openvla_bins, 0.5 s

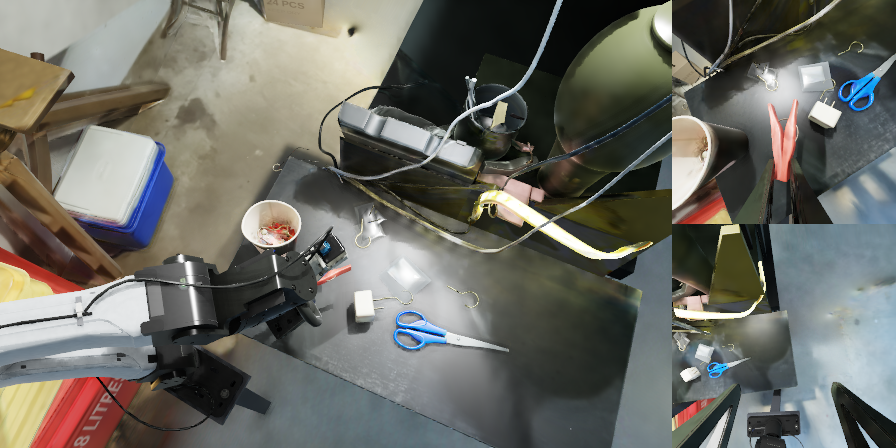R 391 130 491, 26 -4 97, 86 46 -21, 92. L -43 86 740, 43 -5 90, 57 79 -23, 17. Camera 814, -1 -39 -92

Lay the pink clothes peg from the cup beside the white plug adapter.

128 128 128 128 128 128 255 135 144 154 137 139 88 0
